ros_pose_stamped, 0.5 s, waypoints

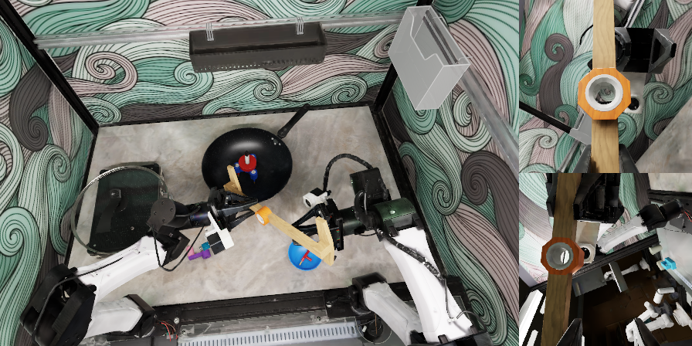R 108 -117 329, -12 99 -8, -38 -13 -92, 38. L 185 -26 328, -2 -98 21, -42 -18 -89, 18. Camera -116 -31 968, 52 -2 -86, -9 -100 -3
right_pose: {position: {x: 0.1081, y: -0.1171, z: 0.3289}, orientation: {x: -0.729, y: 0.103, z: 0.177, w: 0.653}}
right_gripper: {position: 0.0385}
left_pose: {position: {x: 0.1848, y: -0.0263, z: 0.3277}, orientation: {x: 0.130, y: -0.614, z: 0.759, w: 0.173}}
left_gripper: {position: 0.0178}

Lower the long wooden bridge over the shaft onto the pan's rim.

right_pose: {position: {x: 0.1078, y: -0.1173, z: 0.3278}, orientation: {x: -0.726, y: 0.111, z: 0.191, w: 0.652}}
right_gripper: {position: 0.0382}
left_pose: {position: {x: 0.2300, y: -0.0194, z: 0.4091}, orientation: {x: 0.343, y: -0.547, z: 0.747, w: 0.162}}
left_gripper: {position: 0.0000}
